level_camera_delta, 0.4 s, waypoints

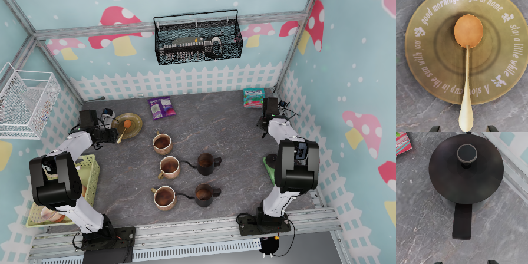R 326 824 571, 34 80 49, 81 1 -59, 36. L -415 840 544, 8 82 57, 99 1 -16, 35. Camera 933, -2 84 55, 100 2 0

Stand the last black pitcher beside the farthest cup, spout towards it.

R505488513503510496501 L500500500500500500501
